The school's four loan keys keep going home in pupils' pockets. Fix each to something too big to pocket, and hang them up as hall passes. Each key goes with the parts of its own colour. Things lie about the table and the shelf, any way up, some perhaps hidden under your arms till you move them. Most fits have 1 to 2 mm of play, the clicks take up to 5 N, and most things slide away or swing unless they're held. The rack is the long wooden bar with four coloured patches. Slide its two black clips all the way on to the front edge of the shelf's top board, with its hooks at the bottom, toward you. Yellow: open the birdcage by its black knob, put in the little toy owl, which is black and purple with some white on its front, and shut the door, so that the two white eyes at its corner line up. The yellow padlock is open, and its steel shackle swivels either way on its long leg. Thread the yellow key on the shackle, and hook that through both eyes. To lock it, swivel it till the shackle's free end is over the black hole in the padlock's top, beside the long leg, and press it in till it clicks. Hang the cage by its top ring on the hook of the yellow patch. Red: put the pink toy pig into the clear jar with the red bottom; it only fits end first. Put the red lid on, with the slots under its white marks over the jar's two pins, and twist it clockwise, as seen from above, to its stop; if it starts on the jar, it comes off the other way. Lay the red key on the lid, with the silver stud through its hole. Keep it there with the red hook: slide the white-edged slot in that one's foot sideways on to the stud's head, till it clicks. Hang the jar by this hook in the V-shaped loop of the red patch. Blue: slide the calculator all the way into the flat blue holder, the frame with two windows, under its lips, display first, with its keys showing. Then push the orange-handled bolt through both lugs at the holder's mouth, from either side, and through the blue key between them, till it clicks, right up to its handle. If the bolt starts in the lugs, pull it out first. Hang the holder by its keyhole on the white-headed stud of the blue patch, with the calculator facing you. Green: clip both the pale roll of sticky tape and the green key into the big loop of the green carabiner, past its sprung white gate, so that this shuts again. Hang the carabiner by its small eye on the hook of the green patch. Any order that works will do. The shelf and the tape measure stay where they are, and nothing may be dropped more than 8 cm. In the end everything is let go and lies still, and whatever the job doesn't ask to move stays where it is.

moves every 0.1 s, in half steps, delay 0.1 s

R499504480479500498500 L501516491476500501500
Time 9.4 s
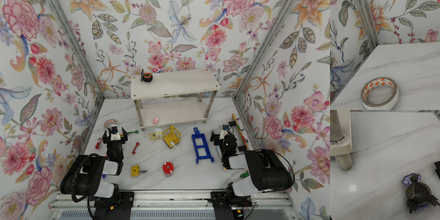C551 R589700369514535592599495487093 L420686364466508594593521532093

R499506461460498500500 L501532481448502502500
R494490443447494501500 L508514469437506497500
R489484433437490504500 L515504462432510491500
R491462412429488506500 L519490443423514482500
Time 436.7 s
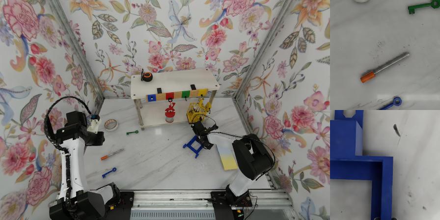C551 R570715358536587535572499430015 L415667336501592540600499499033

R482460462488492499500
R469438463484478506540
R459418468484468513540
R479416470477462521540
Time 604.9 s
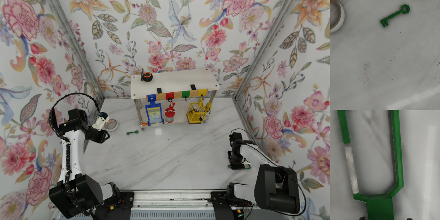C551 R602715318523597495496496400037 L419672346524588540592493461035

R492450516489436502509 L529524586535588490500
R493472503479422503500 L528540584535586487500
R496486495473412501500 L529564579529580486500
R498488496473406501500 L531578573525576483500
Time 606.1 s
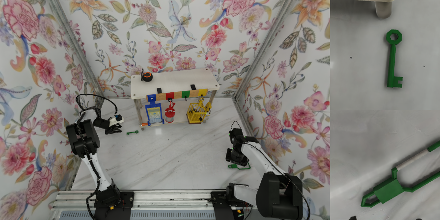C551 R600707321524597498590477462049 L424707378564575514521500402035

R497486508478402504500 L524488489500510486500
R497486508478402504500 L519482489497506486500
R496484509478400504500 L518486491496502488500
R496484509478400504500 L518486491494502487500
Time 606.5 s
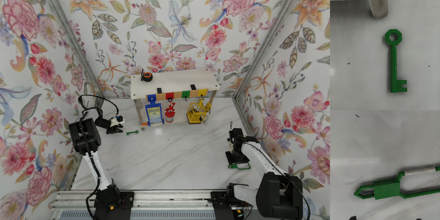C551 R599707321524597497597476508049 L425709379566574512515502401035

R494486508478402504500 L516492491495500489500
R496486507478402504500 L512494493496500492500
R496486507477402506500 L509502494496500495500
R496484507477402506500 L505504496
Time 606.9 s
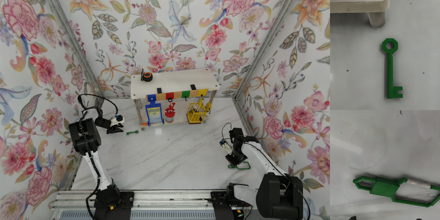C551 R599707321525597498583480553049 L427707378569571511515501401035

R496486507477404506500 L502506497
R494486506478408507500 L501506498
R495488504479420506500 L500504500
R495486504482430505500
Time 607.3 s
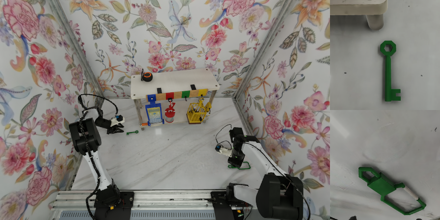C551 R598706321525597498548489587049 L427707377570570510514500401035

R495488504485440504500
R493488503487444506500
R493488503487448506500
R493488503487448506500
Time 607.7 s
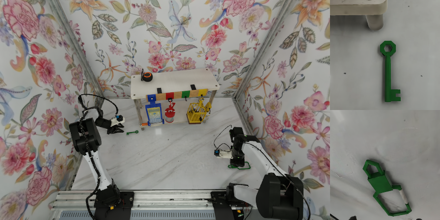C551 R598706321525597499526495596049 L427707377570570510514500401035

R493488503491462506500
R493490503494476506500
R494490501497486505500
R494490501497492505500
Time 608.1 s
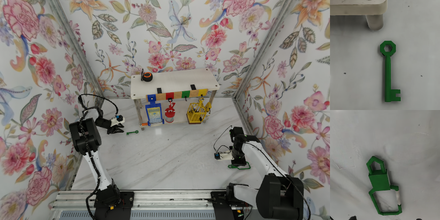C551 R598705321525597499510498600049 L427707377570570510514500401035

R494490501498494506500
R494490501498496506500
R493494500
R494498498
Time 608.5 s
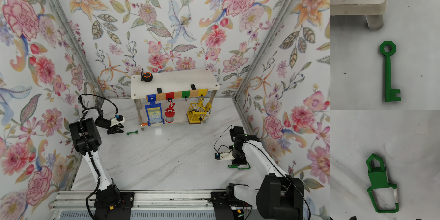C551 R598704321525597500506499600049 L427707377570570510514500401035

R495500497
R496500499
hold
hold
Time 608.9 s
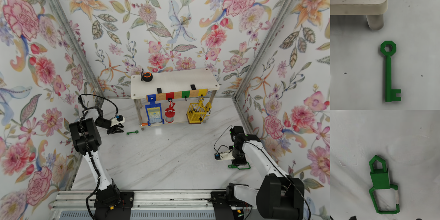C551 R598704321523597499506500600049 L427707378570570510514500401036

hold
hold
R505520503504488498500 L513516506502498501500
R511538505508476496500 L527530513503496502500
R509536504508478496500 L526528512
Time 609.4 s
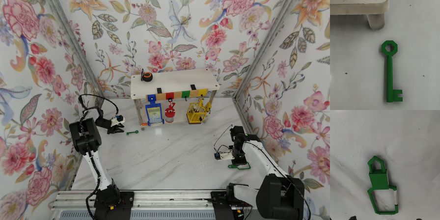C551 R598705321523597500504499600049 L428709378570571510514500401036

R510540499503482495500 L527524510
R511538502502488497500 L522518510503496502500
R512544496499492497500 L524518504
R511534495499494497500 L518508505
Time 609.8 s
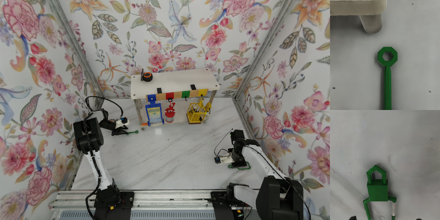C551 R599710320523597503496498600049 L433714378570571510514499401036

R508532498 L514504507503498499500
R508530498499498497500 L512500508
R509532494 L511502505
R507530493 L513504502
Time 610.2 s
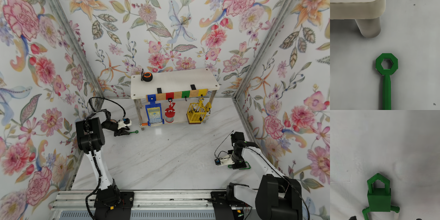C551 R600713320523597504495498600049 L436717378569571510514500401036

R507530493497498498500 L515504503
R507528493 L515504503501498498500
R507528493 L512502503
R504522493 L508500503
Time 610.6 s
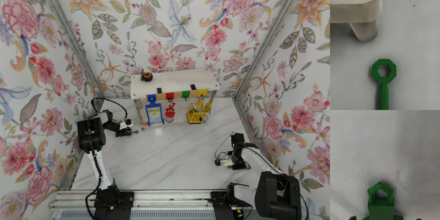C551 R600716319523597503495499600049 L438718378569572509514499401036

R503516495 L504498501
R503512495
R502512494
R503512492
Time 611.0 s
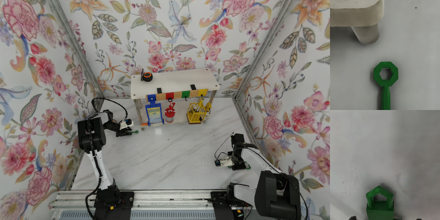C551 R601717319524597503494498600049 L438718378570571510514500401036

R503512492
R502512494
R502508497
hold
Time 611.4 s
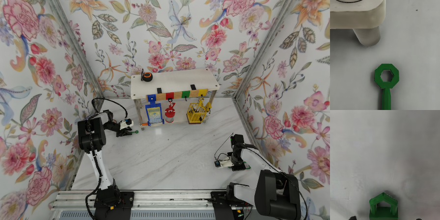C551 R600718319523597502494499600049 L439718379570570510515500401036

hold
hold
hold
hold
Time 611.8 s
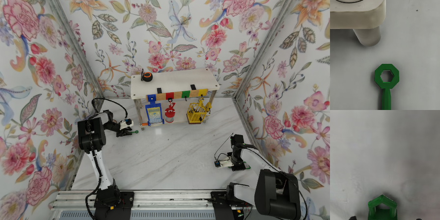C551 R600719319523597503494499600049 L439718379570570511515500401036

R501498498498502499460 L499500497499502502464
R501498498498502499460 L499500497499502502464
R499498497497502501468 L499500497499502502485
R498498499499500502479 L497500498499500502493
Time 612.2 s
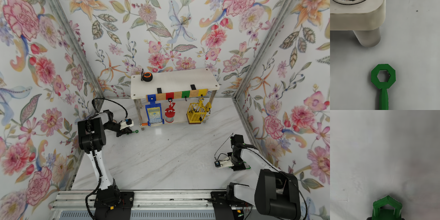C551 R601719319524597502494499600022 L439718379570570511515500401007

R498498499499500502479 L497500498499500502493
R498498499499502502479 L497500498499500502493
hold
hold
hold
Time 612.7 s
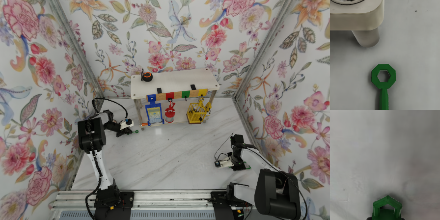C551 R601719319524597502494500600022 L439718378570570510515500401007

hold
hold
hold
R499500504
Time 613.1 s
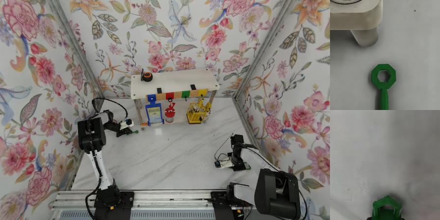C551 R601719318524597501494501600022 L439718378570571510515499401007

R501500506
R501498506
R501500506
R501500506
R499500504
R499500504
R499500504
R499498504
R501500503
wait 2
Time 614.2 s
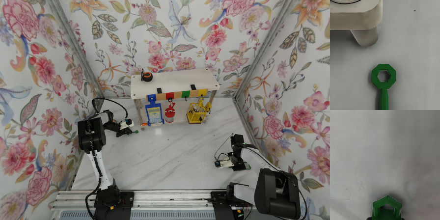C551 R601719318524597501495500600022 L439718378570571510515499401007

hold
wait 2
R493478481492500502490 L501476503
R487458462484500506490 L502454504503502499493
R463438466487494513490 L511438505513506499493
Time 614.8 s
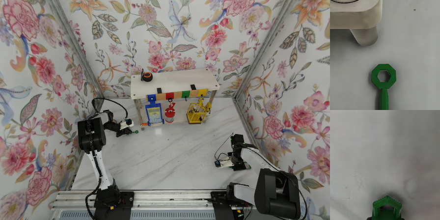C551 R601717318524597500495501600022 L438718378569572509515499401007

R443432470489488517490 L523422508525510495493
R412442470490476522490 L545420497534514492493
R395450466488470526490 L564430480537518491493
R385456464487464527490 L577444467538522487493
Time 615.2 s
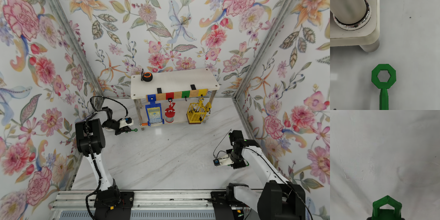C551 R592707318517598503485500599022 L440711377566574513510507401007

R383456466487464527490 L581448472542524487493
R384454469488464528490 L587444474549526484493
R383454470488464528490 L594436471554528483493
R383454470488462528490 L604426466558532481493
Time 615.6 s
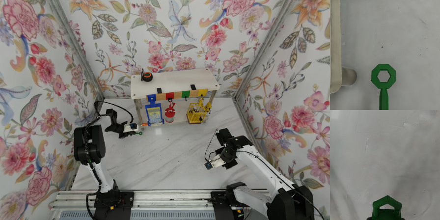C551 R573699316504600504461498592022 L450706368566574515498522402007

R383454470487460527490 L612420462561534480493
R386456470488460526490 L618418456563538482493
R385456471488460526490 L621418451563538482493
R387456471488460526490 L622420447563540482493
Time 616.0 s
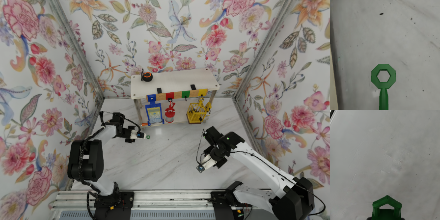C551 R554691314490599502440493580022 L465698358569569521482545413007

R388456474486460524490 L620422443560540482493
R398458476488464521490 L613426445556536484493
R407462477489466519490 L606430448555534486493
R420466476491468518490 L599434448549532487493
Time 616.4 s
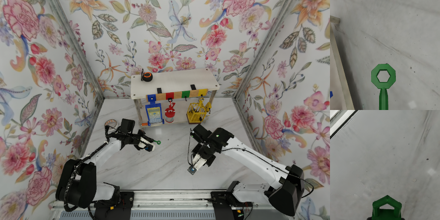C551 R537684312479598496426487566022 L483689346575562523465567434007

R426470477492470516490 L595438448545530487493
R428472479492472516490 L587442452539526485493
R428472479492472516490 L582448456533524483493
R450480481492480512490 L573462462522518486493
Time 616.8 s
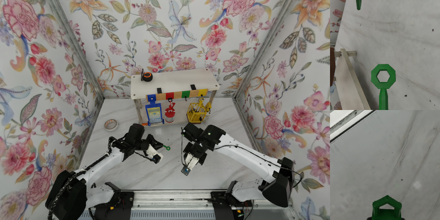C551 R525679311473596491418482555022 L497683336579557522456578456007

R472488484493486507490 L570472467514514486493
R490494486494492506490 L549476480509508487493
R494496487493494503490 L530478494506504484493
R493498488493494503490 L519476503504502486493
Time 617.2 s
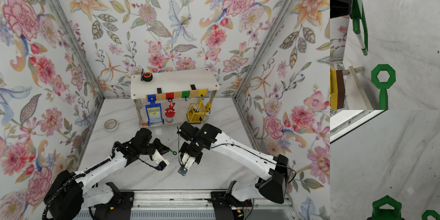C551 R521677310471595489416480551021 L505682329581555520453581464007

R495498489495494504490 L517476504503504485493
R495498489496496502490 L518476502503504485493
R497498493 L519474501503506485493
R499498494 L517478499503506485493
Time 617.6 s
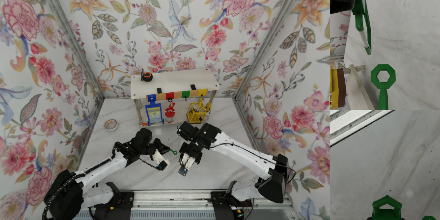C551 R521677309470595487415480549022 L505682330581555522455582464007

L514482497502506489493
L509490497501506491493
L507496497
hold
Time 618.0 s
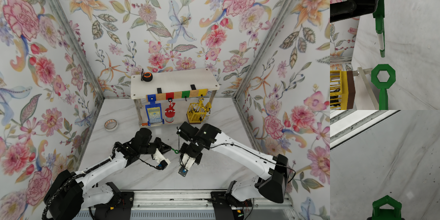C551 R521677308470594486415480549022 L507679330584550521458584466007

hold
hold
L497502501
L497502501
L497502501
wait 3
L509502497503498499493
L519500493504496498493
L524500492505496496493
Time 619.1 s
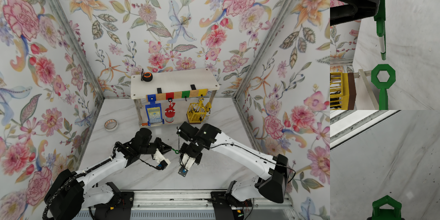C551 R521677308470594486415480549022 L507680330585549520459585466007

L528498494505496496493
L524496499504496498493
L522498500
L518498498504498498493
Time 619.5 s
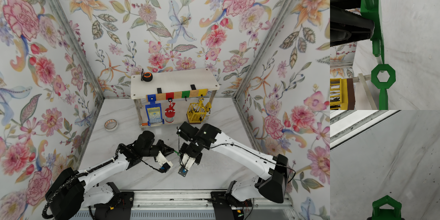C551 R521677308470594486415481549021 L511681327585549519459585467007

L517496504
L514498507
L513500509
L513500509
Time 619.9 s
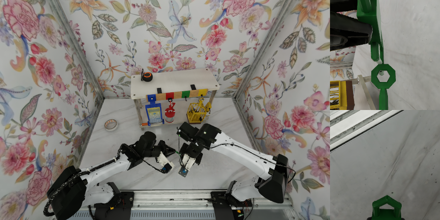C551 R521677308471595485415481549021 L512682327585549519459585467007

L512496508
L510496507
L509492504
L508492503
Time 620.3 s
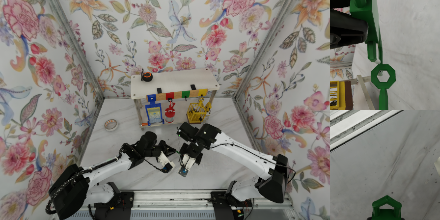C551 R521677308471595485415481549021 L513682328585549520459585467007

L508492503
L508492503
L505494503
L503496502
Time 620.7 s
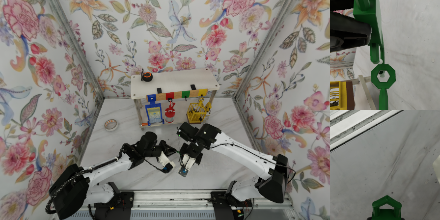C551 R521677308471595485415481549021 L513682328585548520460586467007

L503496502
hold
hold
hold
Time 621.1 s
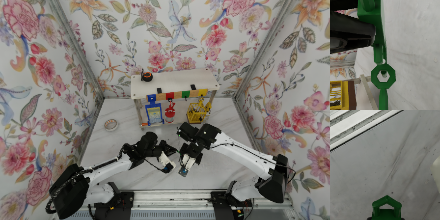C551 R521677308471595485415481549021 L514682328585547521460586468007

hold
L503498499
L504498498
L507500497
L508500496
L506500499
hold
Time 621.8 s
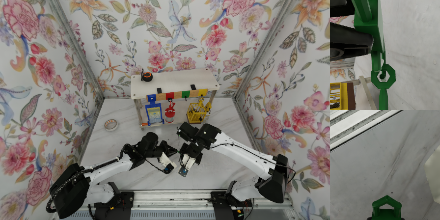C551 R521677308471595486415481549021 L515682327585548521460586468007

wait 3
L502498504
L504496505
L504498508
L505496511
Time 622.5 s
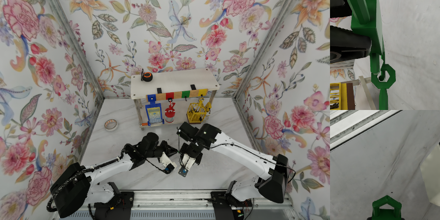C551 R521677308471595486415481549021 L515683328585548521460586467007

L507496514
L508498517
L508498520
R498500496 L507498522
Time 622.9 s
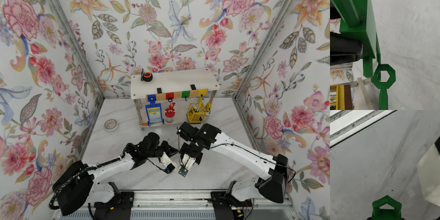C551 R521677309472595487415481549021 L516684328586548519459585467007

R496498495 L504496522
R494498494495498504490 L500494522
R494498494495498504490 L497494522504496501493
R494498494495498504490 L497492522504496501493
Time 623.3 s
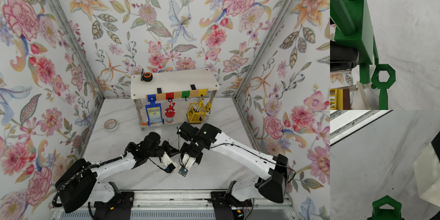C551 R522677309472595488415482550021 L517685328586548517460585467007

R494498494 L497492522505496503493
R494498494 L497492522506494502493
R496498492 L497492519506494502493
R495498489 L496492517504494501493
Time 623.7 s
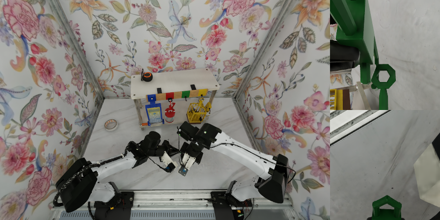C551 R522677310472595488415481550021 L517685328586548517459585467007

R495498489 L497494515504494501493
R496498488 L498494513504494501493
R496498488 L500500500500500500493
R498498489
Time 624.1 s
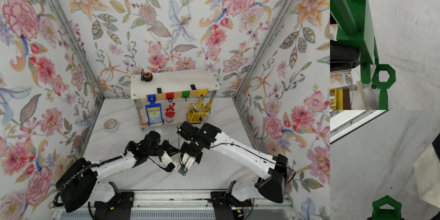C551 R521678310472595488415481550021 L517685329586548517459585467007

R498498489
R498498489
R498498489 L498498496500498500493
R497498491 L493496493500494500493
R497498491 L490494486500494500493
R497498491 L487492480502494501493
R498498492 L487494472
R502502494 L487500465
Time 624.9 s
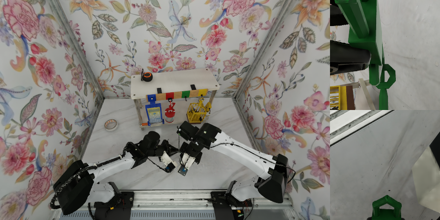C551 R520677309469594487415479549021 L516682328586548520459586469007

R506504499 L488500468
R508504503503502495490 L487498472493502500493
R510506507504504493490 L489506473492504502493
R515508517508506491490 L493512467490508501493
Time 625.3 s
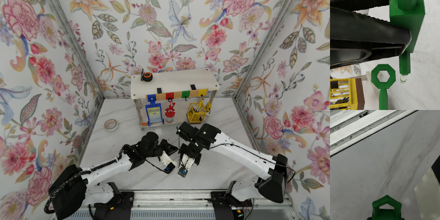C551 R519676306467593482415479548021 L515679329585546526461587471007

R516508520510506492490 L498512463488510499493
R516508520510506492490 L499512461488512499493
R512508518510506492490 L501514462488512499493
R510506514507504493490 L502516465488512499493
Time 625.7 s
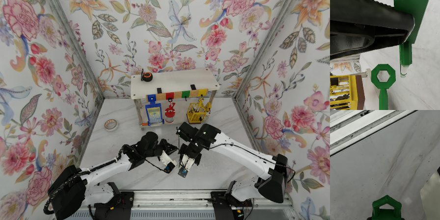C551 R519676307468593483415480548021 L514678330584546527461587470007

R508504510505504496490 L503518471488512499493
R504502505 L503522478488510499493
L503524481490510501493
L504526483490508501493
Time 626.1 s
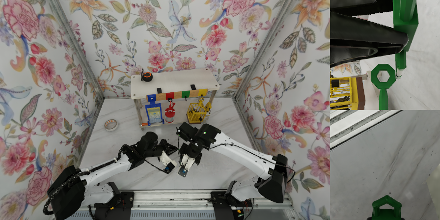C551 R520677308470594486415480548021 L515678329585546525462587470007

L504526486492508502493
L503524485492508502493
L503524485492508502493
L501522484492508502493
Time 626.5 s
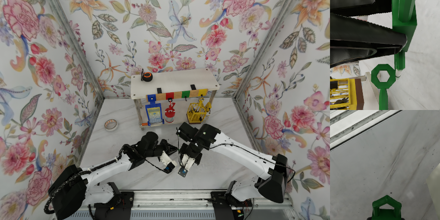C551 R520677308471595486415481549021 L515679329585546525462587470007

L501522484492508502493
L501522484492506502493
L500522486493506503493
L500520486493504503493
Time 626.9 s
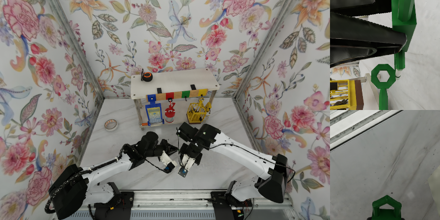C551 R521678308471595486415481549021 L515679328586546523462587469007

L499518487493504503493
L498518489494502506493
L496516492494502506493
L494516494496500507493
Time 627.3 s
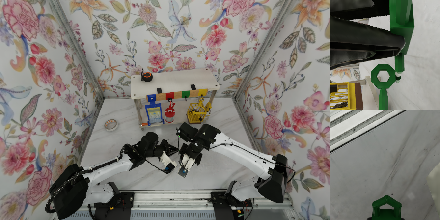C551 R521677307471594485415482549021 L516679328587545522463587469007

L493516496496500507493
L494516494497500505493
L493516496497500505493
L493516496497500505493
L493514496497500505493
L493514496497500505493
L495514497497500505493
L495514497497500505493
L492508497497502505493
L489502498497504505493
L483500501497502505493
R502498504 L479498503
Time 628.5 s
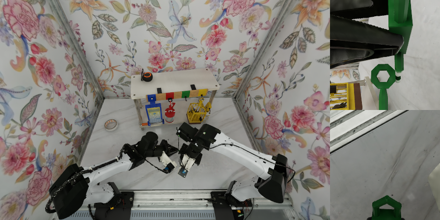C551 R520677307470594484415481549021 L515679328587545521462587469008

R502498504 L479496503
R505500503 L479498506
R509502501 L479498506
R509502501 L479500506
